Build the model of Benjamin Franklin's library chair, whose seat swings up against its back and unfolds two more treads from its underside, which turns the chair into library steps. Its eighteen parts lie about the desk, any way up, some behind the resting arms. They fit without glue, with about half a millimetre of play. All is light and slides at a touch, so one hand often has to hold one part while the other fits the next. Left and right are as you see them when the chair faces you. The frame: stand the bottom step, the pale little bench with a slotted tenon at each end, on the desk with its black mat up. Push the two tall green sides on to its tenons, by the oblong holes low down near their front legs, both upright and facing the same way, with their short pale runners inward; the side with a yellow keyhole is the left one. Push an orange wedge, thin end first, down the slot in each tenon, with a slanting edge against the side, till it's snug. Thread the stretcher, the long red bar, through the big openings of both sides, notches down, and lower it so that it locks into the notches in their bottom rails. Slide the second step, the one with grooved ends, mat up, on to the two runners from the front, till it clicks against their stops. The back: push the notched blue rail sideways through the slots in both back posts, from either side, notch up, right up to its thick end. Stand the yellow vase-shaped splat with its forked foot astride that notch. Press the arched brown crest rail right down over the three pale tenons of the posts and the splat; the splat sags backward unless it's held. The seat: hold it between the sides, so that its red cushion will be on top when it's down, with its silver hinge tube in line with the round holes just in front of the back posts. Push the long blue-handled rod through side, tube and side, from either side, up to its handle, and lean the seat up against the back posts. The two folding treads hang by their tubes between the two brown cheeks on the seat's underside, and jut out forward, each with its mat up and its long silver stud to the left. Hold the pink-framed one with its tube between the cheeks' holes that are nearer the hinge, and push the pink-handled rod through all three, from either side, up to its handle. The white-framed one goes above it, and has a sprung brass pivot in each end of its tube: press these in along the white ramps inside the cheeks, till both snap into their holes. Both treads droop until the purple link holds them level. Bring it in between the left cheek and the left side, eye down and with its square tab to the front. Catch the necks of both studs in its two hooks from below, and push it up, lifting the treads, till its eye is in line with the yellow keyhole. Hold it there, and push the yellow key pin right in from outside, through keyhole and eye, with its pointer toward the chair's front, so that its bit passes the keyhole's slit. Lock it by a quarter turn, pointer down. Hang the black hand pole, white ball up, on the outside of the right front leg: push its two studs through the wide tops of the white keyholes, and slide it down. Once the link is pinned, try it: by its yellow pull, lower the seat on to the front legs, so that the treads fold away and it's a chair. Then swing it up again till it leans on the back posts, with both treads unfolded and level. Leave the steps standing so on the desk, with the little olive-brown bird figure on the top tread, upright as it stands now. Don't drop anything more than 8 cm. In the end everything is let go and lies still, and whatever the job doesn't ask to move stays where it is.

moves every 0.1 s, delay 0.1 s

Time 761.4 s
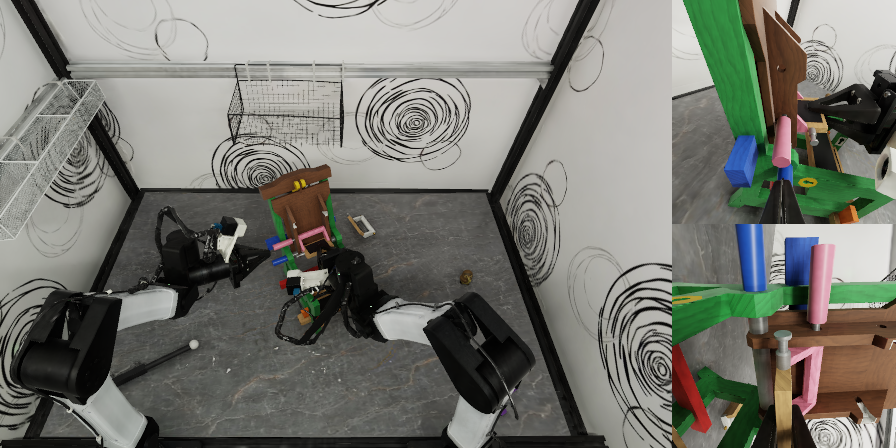C550 R496687386456523587489403520008 L466683381587519545549473417003

L495497498
L496498498
L497498498
L498498499
L499498499501500500500
L500498500
L501498501
L502498501
L502498502
L502498503501500500500
L503498504
L504498504501501500500
L504498505
L504499506
L503500505
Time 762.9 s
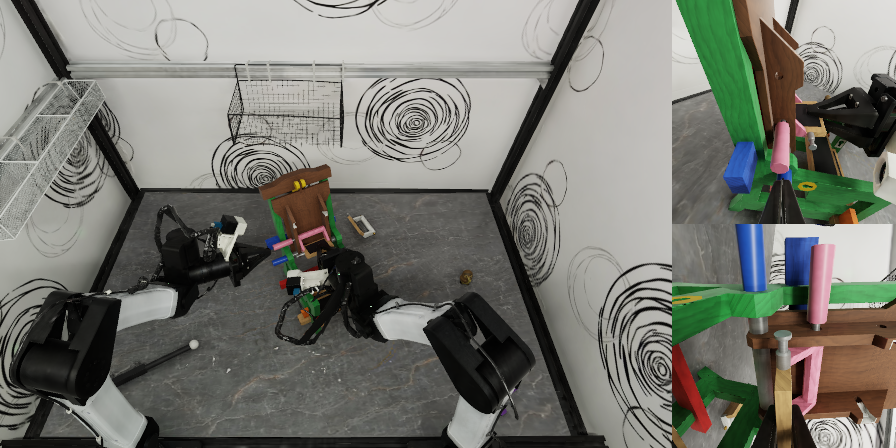C550 R496687386456523587489403520008 L467682381587518545548474416003

L502500504
L501500503
L501500503
L501500503
L501500503
L501500503
L500501503
L500501502
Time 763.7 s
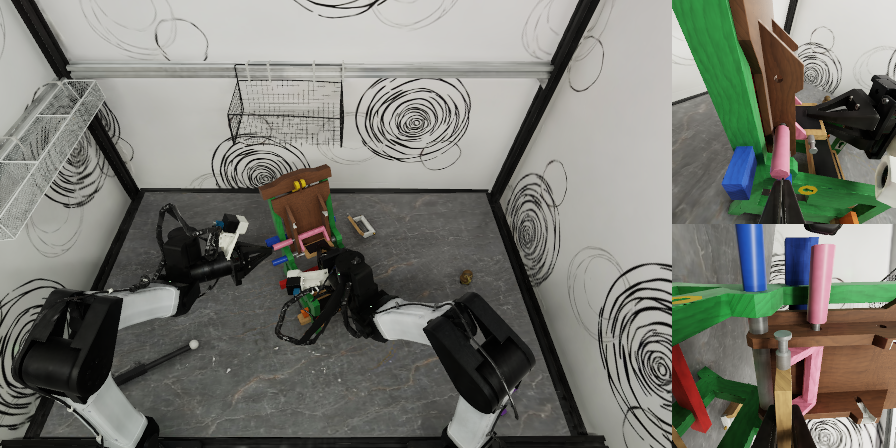C550 R496687386456523587489403520008 L468682382588518545548474416003

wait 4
L501500502
L501500502
L502500502
L502500502500501500500
L502500502
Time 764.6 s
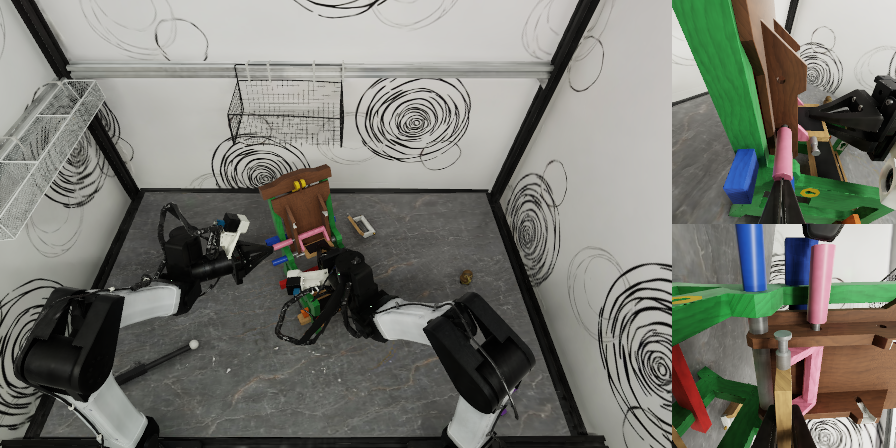C550 R496687386456523587489403520008 L468682383588518545548474416003

L502501502
L502501500
L503501500
L503500500
L503500501500501500500
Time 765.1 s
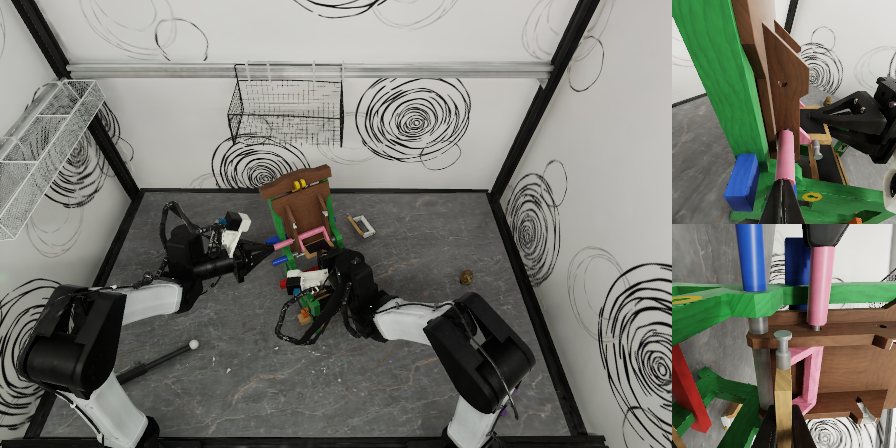C550 R496687386456523587489403520008 L469682384588518544548474416003

L502501501
L502501501
L503501500
L503500501500501500500
L503500501
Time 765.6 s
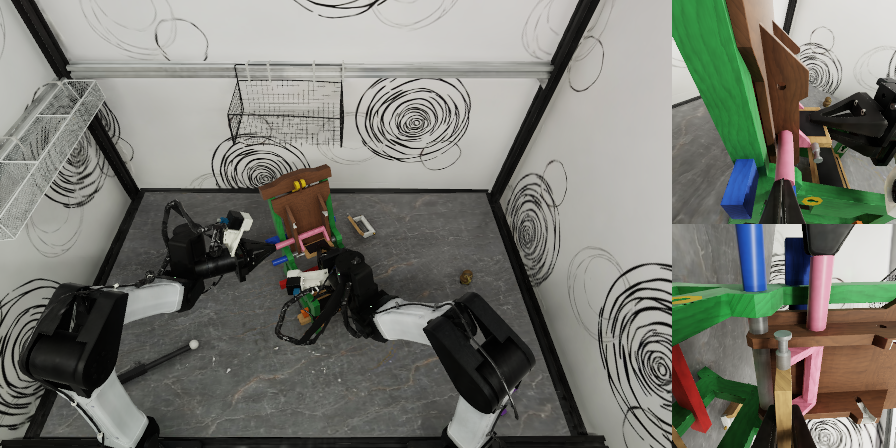C550 R496687386456523587489403520008 L470682384588518544547475416003

L502500501
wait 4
L500500500
hold
hold
hold
R500501501502499501493 L497500499
R500501501504499502493 L495500497
R499502501506499503493 L491500495
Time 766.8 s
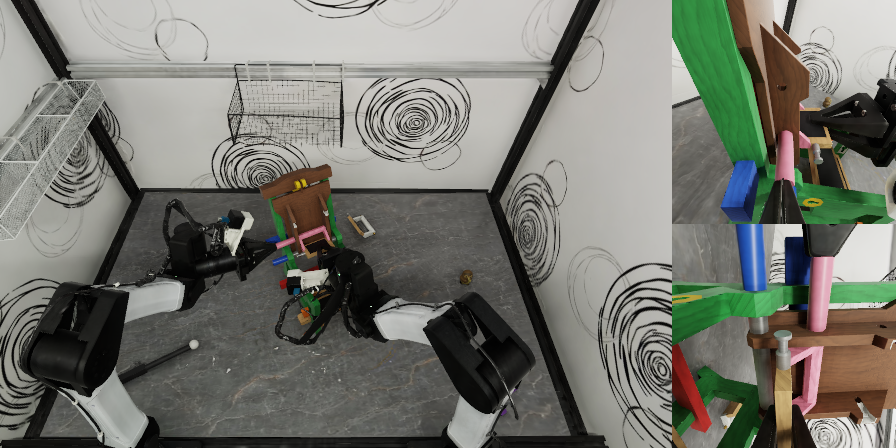C550 R496687386457523587489403520008 L470682384588518543547474415003

R497503500508499504493 L488500492
R498503500508499504493 L486500490
R499502501508500504493 L483500488
R500502501506500502527 L484499486
R500501500505500501527 L485496485
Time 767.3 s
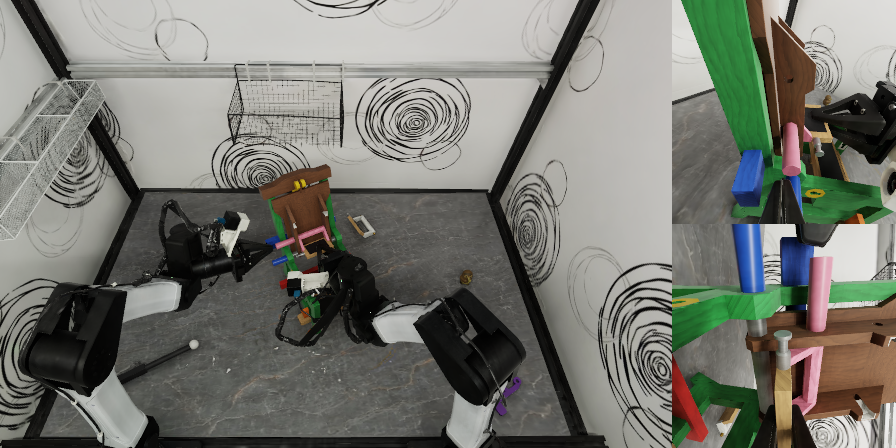C550 R495687387455516588493401514010 L467683384588518543547473416003

R503500496503500500521 L487495486
R506503491 L489495487
R510504484 L491497489
R512498480 L494497490
R512490478503500500500 L495497490
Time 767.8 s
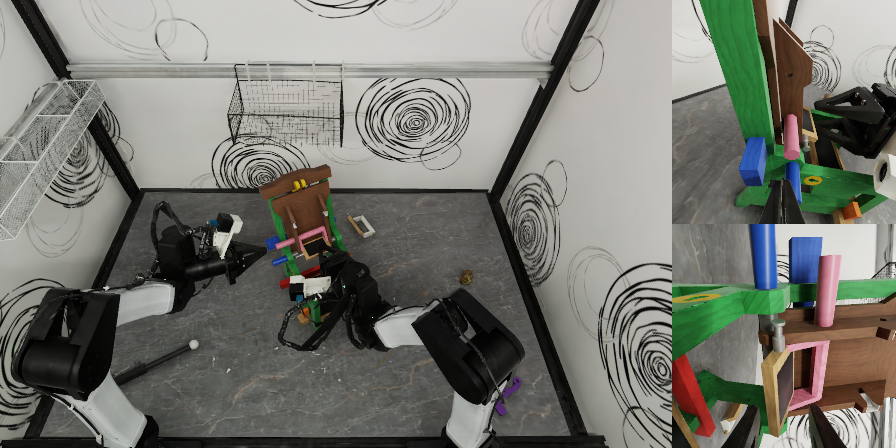C550 R497689384455516588493401514034 L464683382588518543547473416003

R512488478504501501500 L495497491
R512491478503501500500 L495497491
R513495478 L495497491
R513495480 L495497491
R514497482502503499500 L495497491
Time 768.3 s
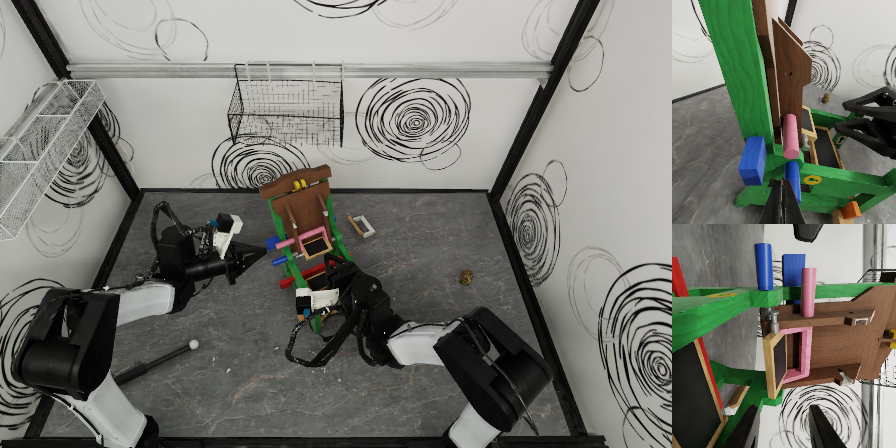C550 R500686375453513587494401512034 L464683382588518543546473416003

R512499485501503499500 L496496493
R510502488500503498500 L497497496
R513498495499504500500 L499499498
R516494499498506502500 L499502499
R520493501496507503500
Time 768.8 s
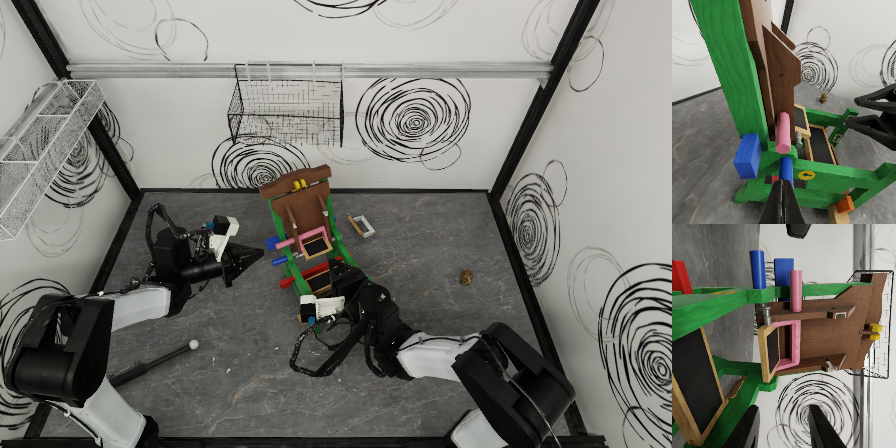C550 R503682370453511587495401510034 L463682380589517543546475415003

R521493501495508504500
R526493503494509505508
R528492504493510506508
R532489503492511507505
R534486502492512509500
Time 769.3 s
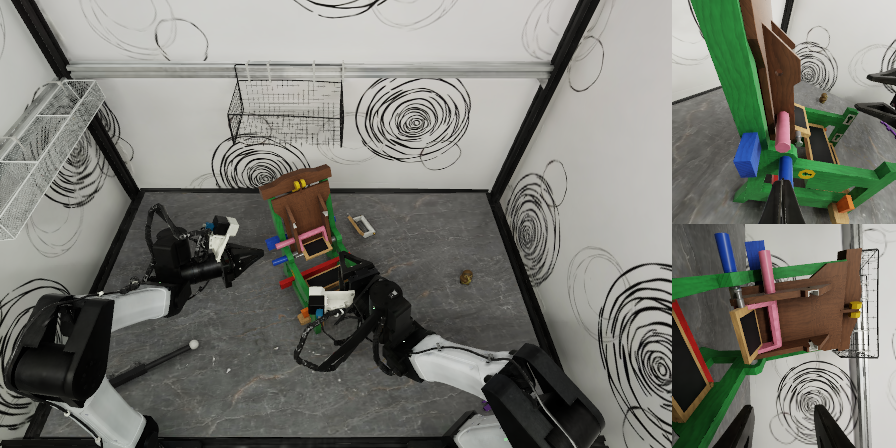C550 R509676370457510590504401513041 L463682380589517543546475415003

R537484508488514512500
R539484515484516514500
R535494532477517516500
R530507544472516517500
R524526553467515517500
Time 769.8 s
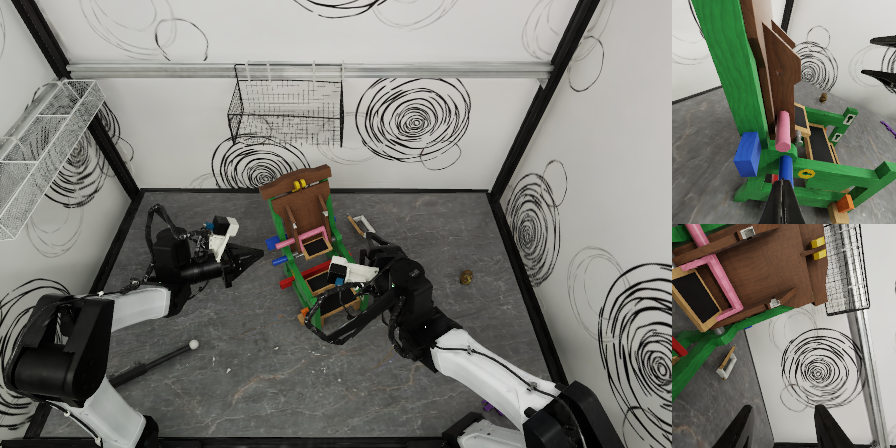C550 R521664376470515594524406522042 L463682380589517543546475415003

R520542555465514517500
R520550551465513518500
R522550548466514519500
R525549545468515520500
R527548543470516521500
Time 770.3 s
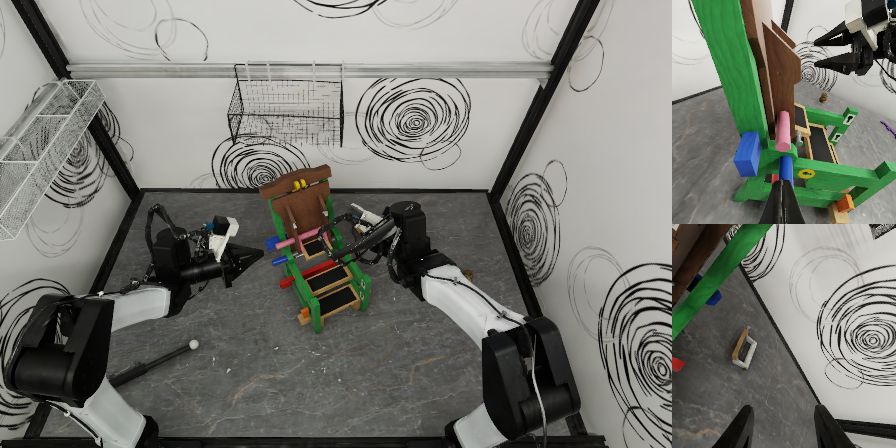C550 R530674400482544588550427546042 L463682380589517543546475415003

R523553540471515520500
R518556539472514519500
R499557536476509514500
R483557533480505509500
R470553525485500505500
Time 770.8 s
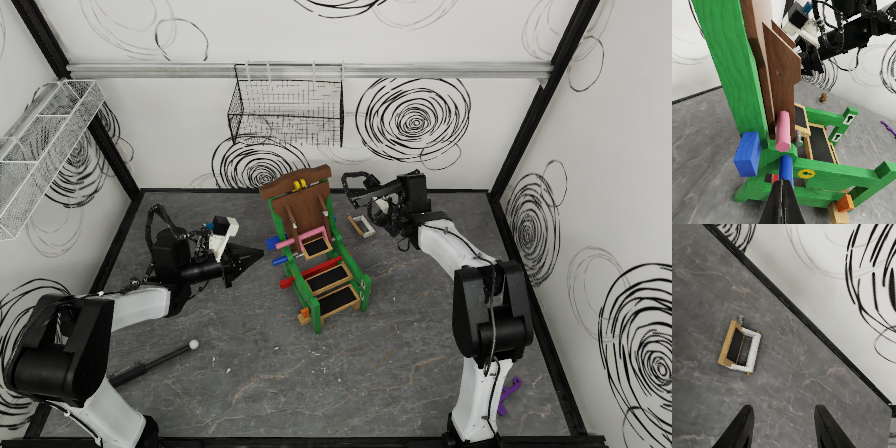C550 R537689420485564576572454553042 L463682380589517543546475415003

R464548521488498502500
R461543513491496500500
R464540511493496499500
R475539504494498499500
R484539501495500499500
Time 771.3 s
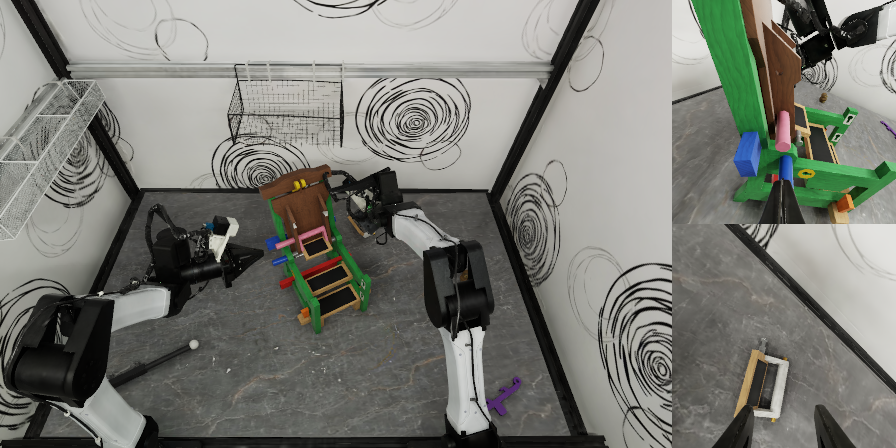C550 R523703428480570568571462560042 L463682380589517543546475415003

R491535498496501499500
R493529500
R496523500
R499521499
R501521498498501498500
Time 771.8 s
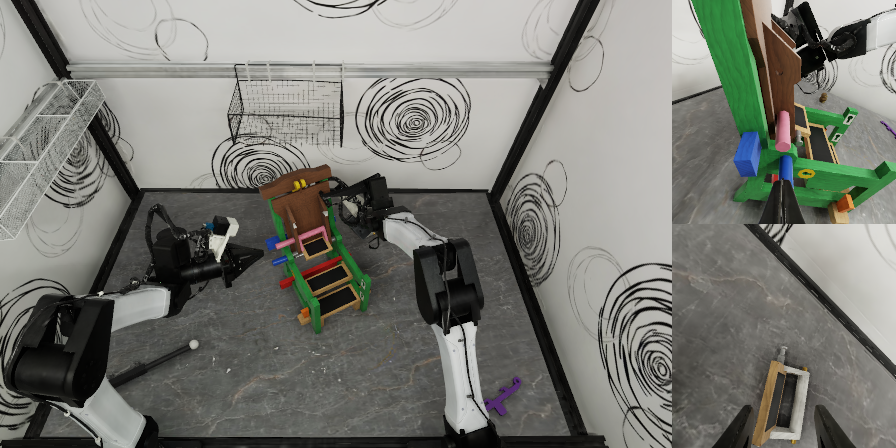C550 R519708429478571567570464561042 L463682380589517543546475415003

R502521498498501498500
R502522497497501497500
R502522497497501497500
R502522497497501497500
R502522497497501497500
R502521497497501497500
R502521497497501497500
R502522497497501497500
R501522496497501497500
R502522497497501497500
R502522496497501497500
R501522496497501497500
R502522496496501497500
R501521496496501497500
R501521496497501498500
R501521496497501498500
R501521496497501497500
R502521497496501497500
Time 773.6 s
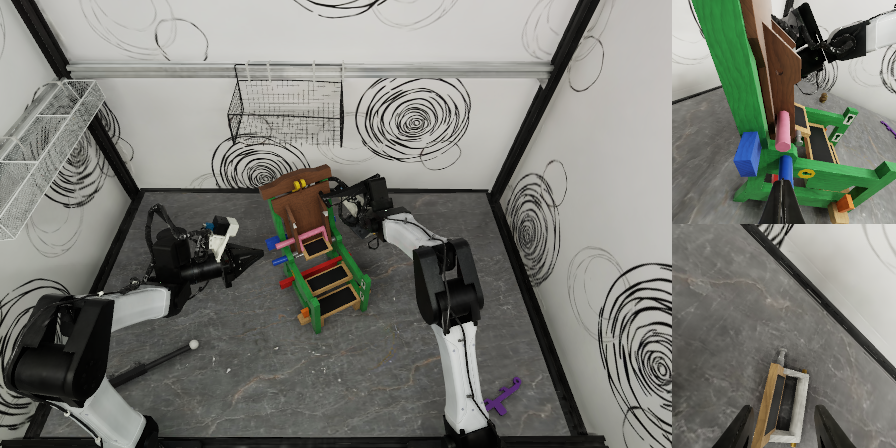C550 R519709429478570568571463561042 L463682380589517543546475415003

R502521497497501497500
R501520497497501497500
R502520497497501497500
R502521497497501497500
R501520497497501497500
R501520497497501497500
R501520497497501498500
R501520497497501498500
R501520497497501498500
R501520497497501497500
R501520496497501497500
R500519496497501498500
R500516496497501498500
R501515497497501498500
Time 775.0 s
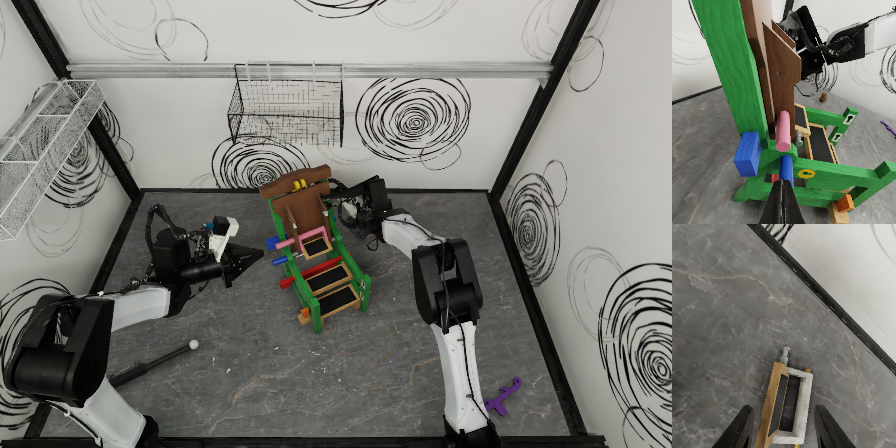C550 R518710429478571567570464561042 L463682380589517543546475415003

R501515497497501498500
R501515497497501498500
R501514497497501498500
R501514497497501498500
R501514497497501498500
R501514497498501498500
R501514497497501498500
R501513497
R501511498
R501509498
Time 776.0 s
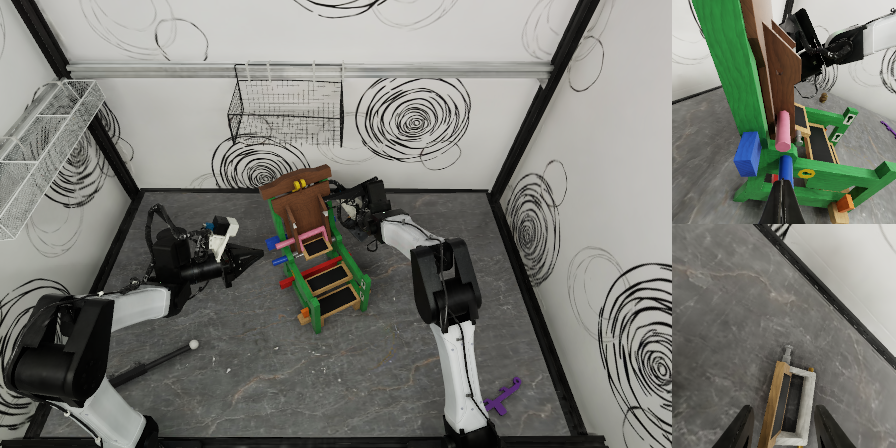C550 R518711428479572567570464561042 L463682380589517543546475415003

R501508498
R501508498
R501508498
R501508498
R501508498
R501508498
R501507498
R501505498
R500502499
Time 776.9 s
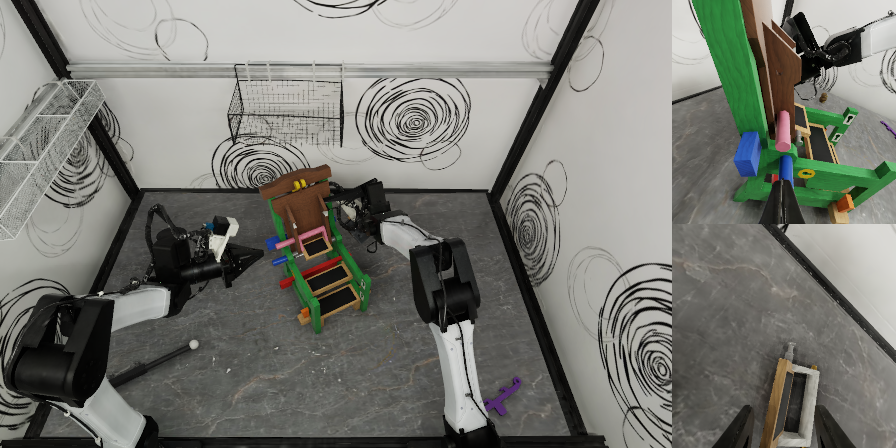C550 R519713428480573566570464561042 L463682380589517543546475415003

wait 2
R498502502
R497505505
R496509509
R495508511
R496505510
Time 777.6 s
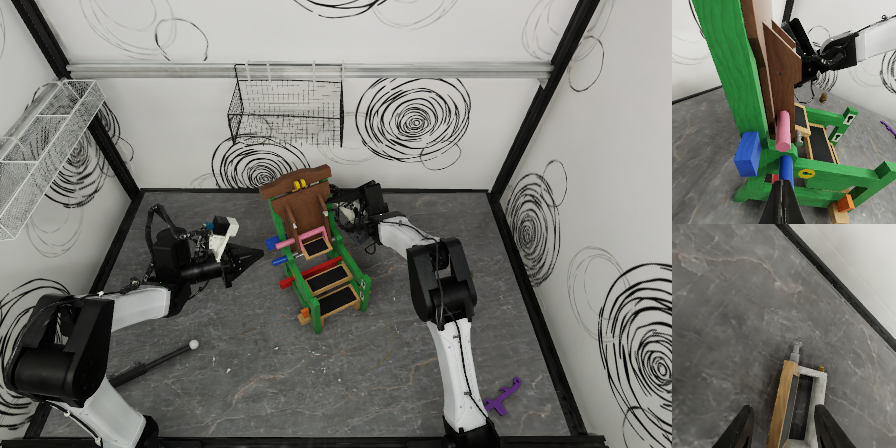C550 R518717429481574565570465562042 L463682380589518543546475415003

R496502509
R496499508
R497499509
R497499507
R498500507
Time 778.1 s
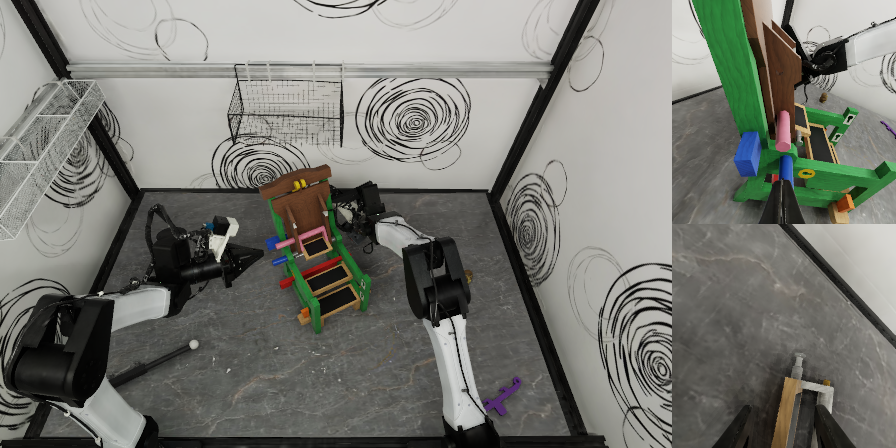C550 R517720432481574565570464562042 L463682380589518543546475415003

R498501506
R498499506
R499498504
R499496503
R499495503
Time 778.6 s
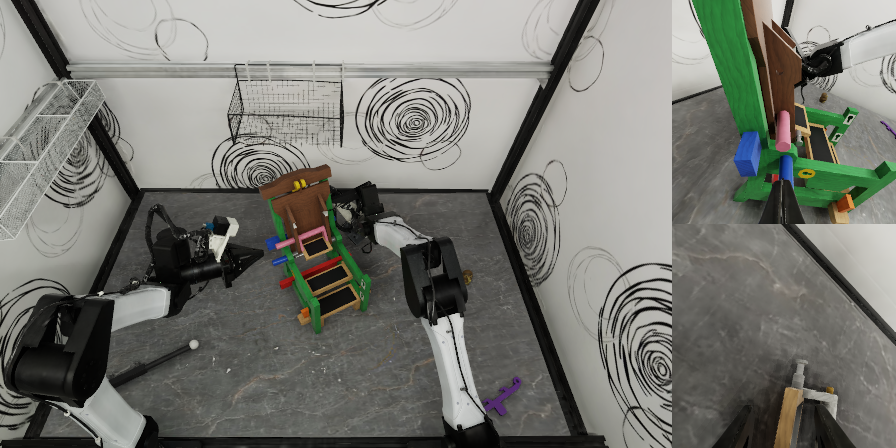C550 R517721433481574565570465562042 L463682380589518543546474415003

R499495503
R499495503
R499495503
R499495503
R499496502
R500498501
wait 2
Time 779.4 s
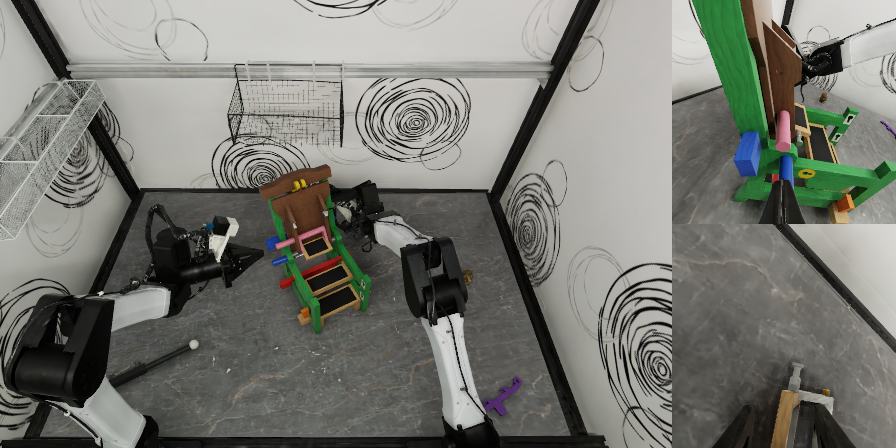C550 R516720433480573565570464561042 L463682380589518543546474415003

R500499500501500500460
R500499500501500500460
R500499500501500500480
R500512491495498500493
R499511492496498500493
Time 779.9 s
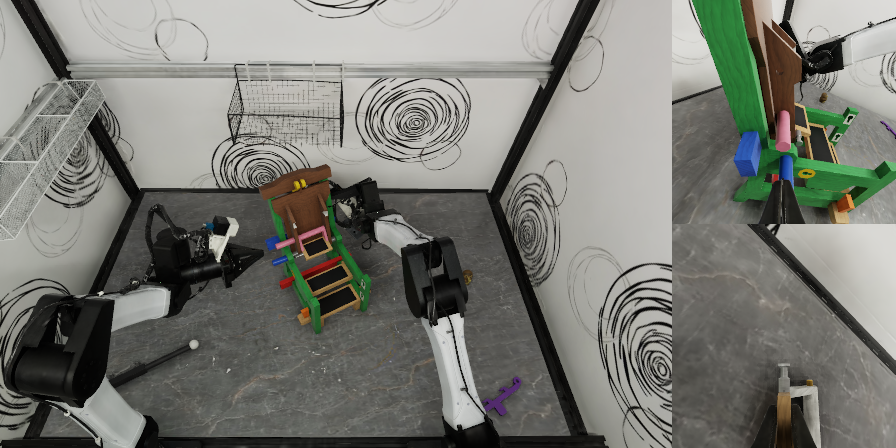C550 R517718435482571568571461559008 L463682380589518543546474415003

R499509494497498500493
R499509494497498500493
R499509494497498500493
R499509494497498500493
R499509494497498500493
R499509494497498500493
R499509494497498500493
R499508494497499500493
R499508494497499501493
R501501495497499501493 L498495504500499498540
R502493496497499501493 L496491509501498496540
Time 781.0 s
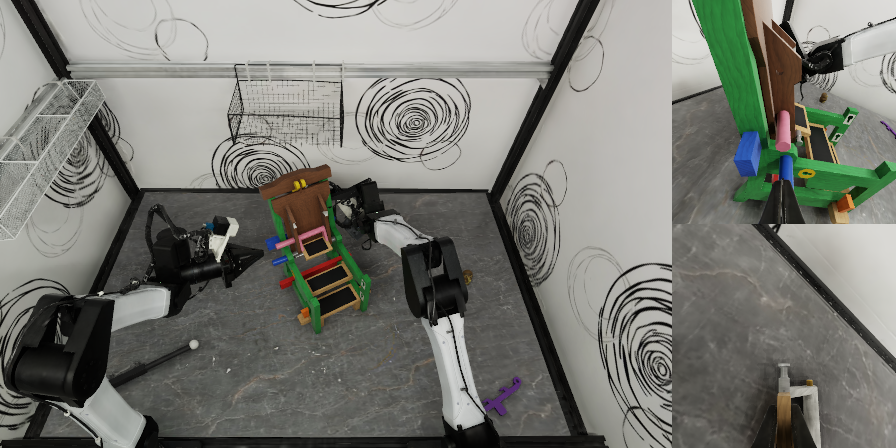C550 R517718435482571568571461559008 L463682380589518543546474415012

R507481496497498501493 L494487512501498494530
R511469496498497501493 L494481515503498493509
R523456488503491500493 L494476515504499492505
R536443483510487500493 L495472515506500491500
R547430475519483499493 L494470516506501490500
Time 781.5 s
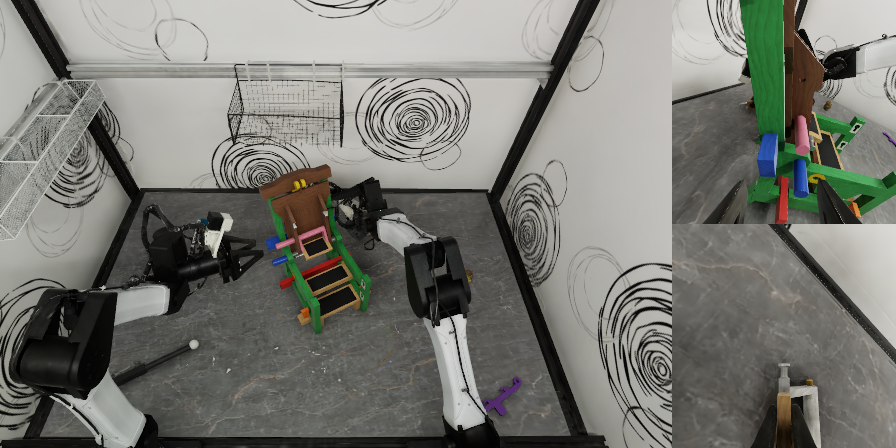C550 R519718431478574563567465565008 L460681384588514546548469418050

R549418477528481499493 L494469516506501490500
R534407476537477498493 L501470516506502491500
R517401473543473497493 L509471516506502492500
R495400470545471495493 L514477513506503495500
R482401468546470494493 L517482510505502497500
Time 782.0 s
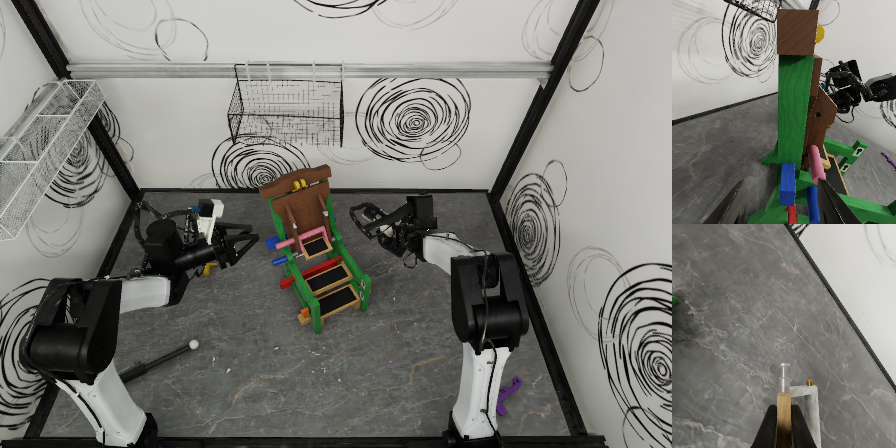C550 R536704412464564568551453572008 L458675391588504548547465419050

R473405465546470493493 L514486505505502498500
R471410461546471492493 L509488503504501499500
R468417455546472491493 L504489503504500499500
R465422451546472491493 L503489503504500499500
R463433456545473493493 L503489503504500499500
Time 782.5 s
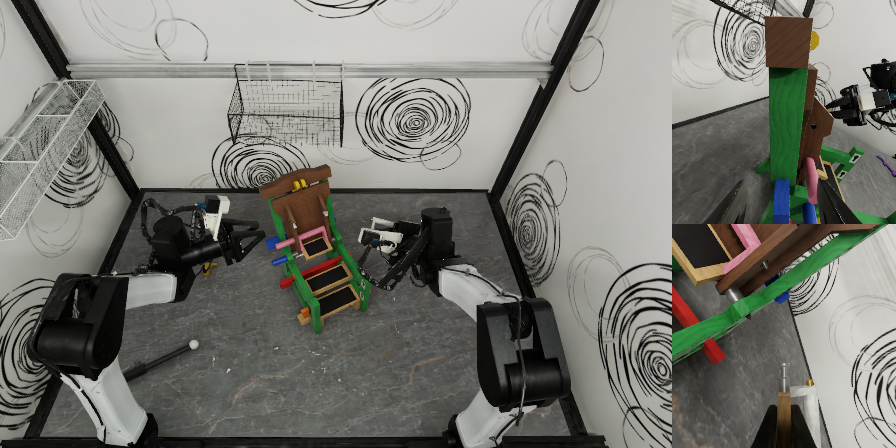C550 R528683394442539571522423560008 L462674392589503546544465417050

R462442461543474495493 L504489503505500499500
R460454471540477497493 L503489503505500499500
R459461476537479499493 L503489503505500499500
R461464481534481501493 L503490503504500500500
R463468485531483503493 L504490502504501500500
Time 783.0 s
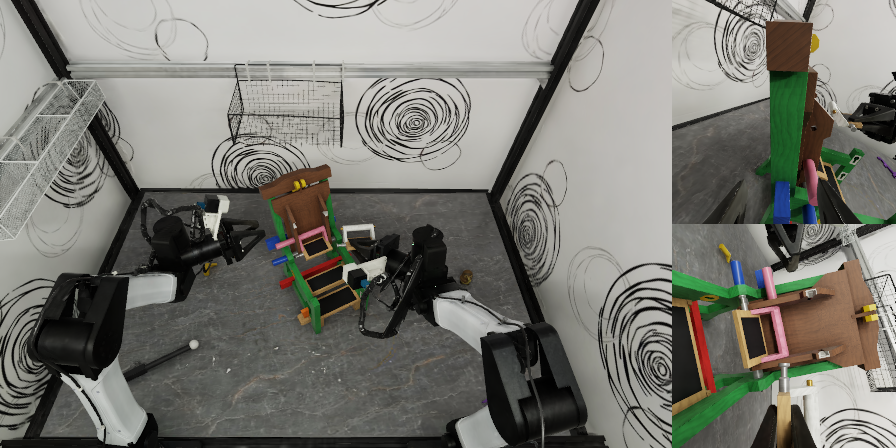C550 R512675379421519558502406533008 L462674392589502546544465417050

R468475487527485503493 L504490502504501500500
R471477487525487504493 L503490502504501500500
R475476488524489504493 L504491502504500500500
R479476489523491505493 L504491502504500500500
R483478497519494505493 L504491502504501500500
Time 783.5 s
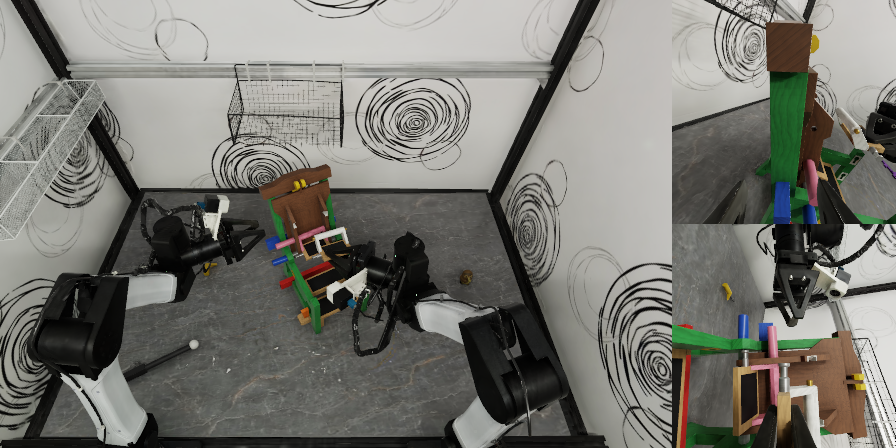C550 R499675373410507543499401515008 L462674392589502547544465417050

R486481504517497504493 L503491502504501500500
R490482511514499504493 L503491502504501500500
R492479514513500504493 L504491502504501500500
R495473514513501504493 L504491502504500500500
R497471510512502504493 L503492502503500500500
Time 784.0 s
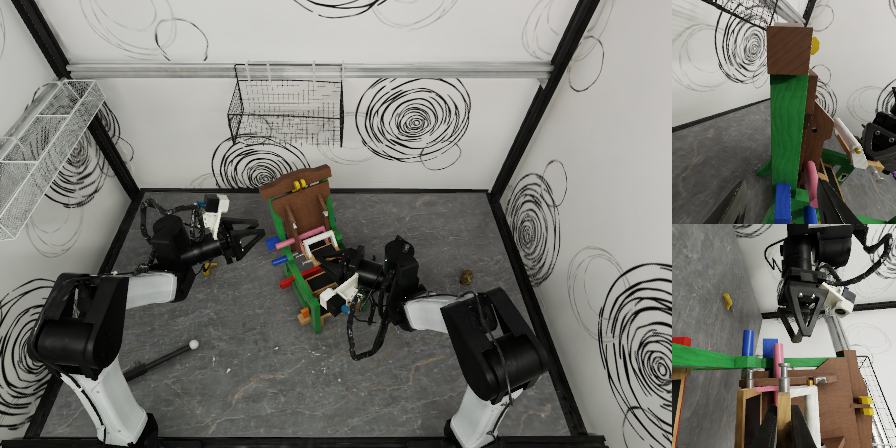C550 R494679374408504538499400509008 L462673392588502547544466417050

R498471507511502504493 L501494501
R499472507511502504493 L501495501
R499472507511502504493 L501495501
R499473507510502503493 L501495501
R499473507510502503493 L501495501
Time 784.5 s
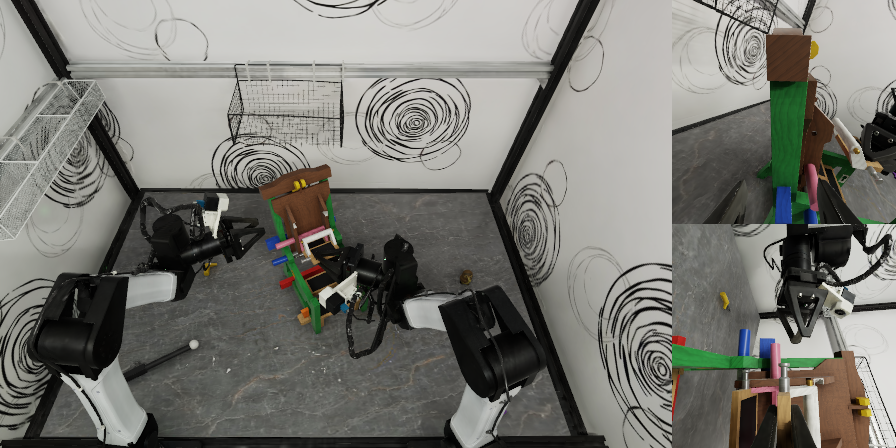C550 R494678374407503538500400508008 L462673392588501547544466417050

R499474507510502503493 L501496500
R499474507510502503493 L501496500
R499474507510502503493 L501497500
R499474507509502503493 L501497500
R499474507509502503493 L501497500
R499474507509502503493 L501498500
R499474507509502503493 L501498500
R499474507509502503493 L501498500
R500477506508502503493 L501498500
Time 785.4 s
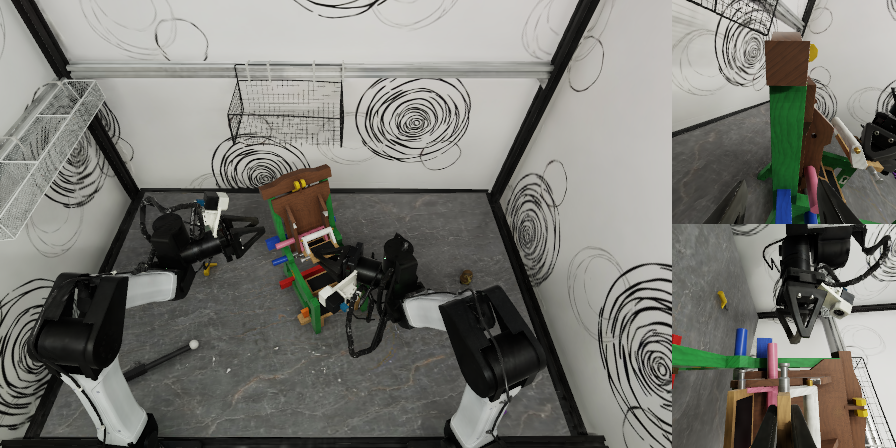C550 R493677375407502538500400506008 L462672393588501547544467417050

R501482503507502503493 L501498500
R501487501505501502493
R501489501504502502493
R501490501503502501493
R501491501503501501493
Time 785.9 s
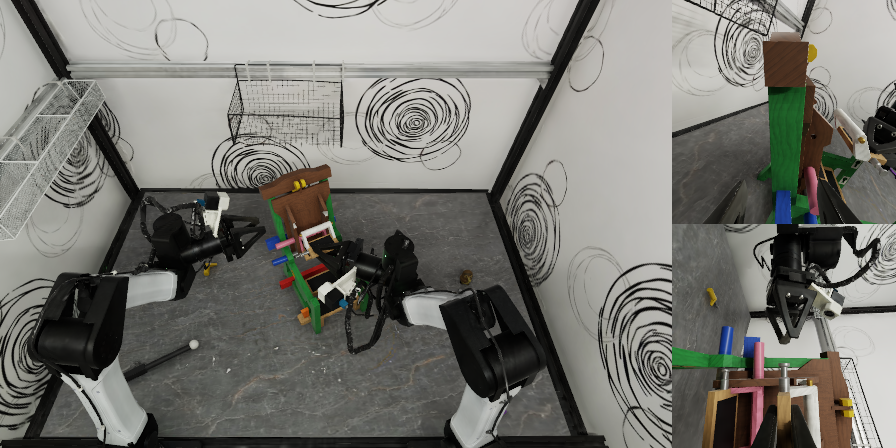C550 R493674376407499538501400502008 L462672393588501547544467417050

R502491501503502501493
R502491501503502501493
R502491501503502501493
R502491501503502501493
R502491501503502501493
R502492501502501501493
R501494501
R501497501
R501498501
R501498501
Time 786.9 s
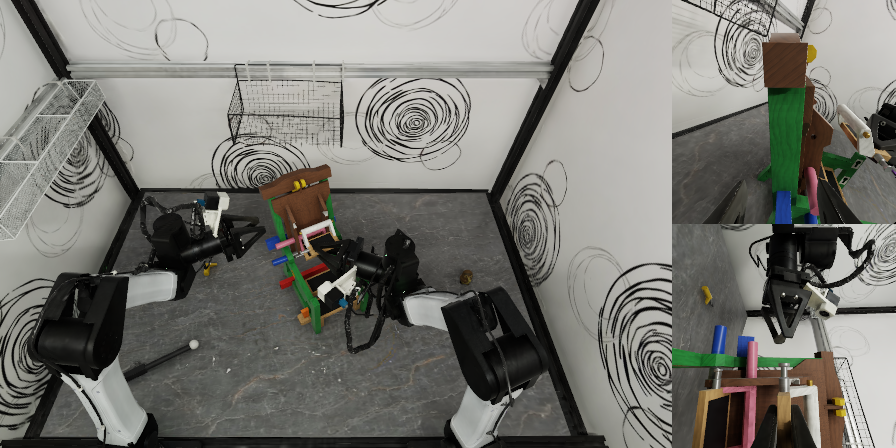C550 R493672376408498538502400500008 L462672393588501547544467417050

R501498501 L503499501
R501498501 L506499502
R501498501 L510499504
R501498501 L512501505
R501498501 L512504506
L511508507
L508511507497500500500
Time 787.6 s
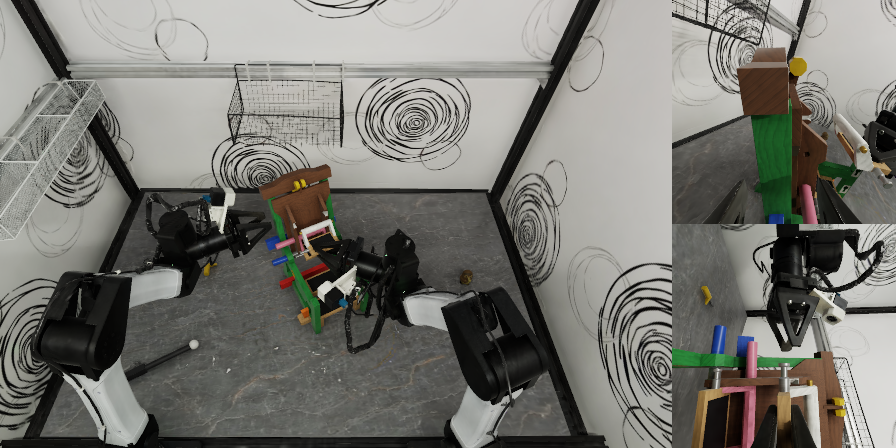C550 R493672376408498538502400500008 L466669394589499546544470415050

L507511507496500500500
L507510507496500500500
L507509506497499500500
L507510505496499500500
L506512505496499500500
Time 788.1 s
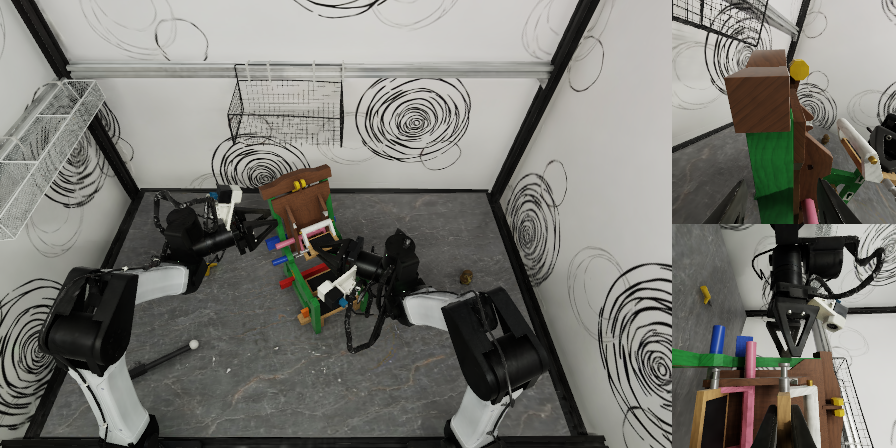C550 R493672376408498538502400499008 L469668396589498546543471415050

L503511505496500500500
L501511504496500500500
L500510503496500500500
L500510502496500500500
L500510502496500500500
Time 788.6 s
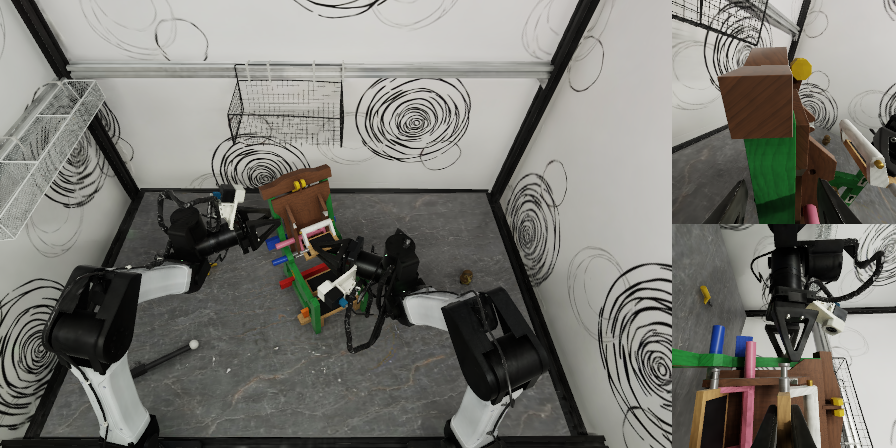C550 R493672376408498538502400499008 L470669396589499546543471415050

L500510502496500500500
L500510502496500500500
L500510502496500500500
L500509501496500500500
L500507500497500500500
L500504500
L500503500
L500503500
L500503500
L500503500
L500503500
L500503500
L500503500
